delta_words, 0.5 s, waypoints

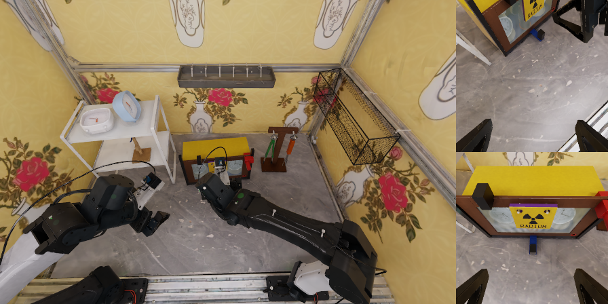R -25 609 371, -13 60 79, 99 2 15, 92. L -219 564 253, 38 78 50, 78 1 -62, 91. Camera 801, 1 76 65, 100 -1 0

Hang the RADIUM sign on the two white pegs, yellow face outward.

done
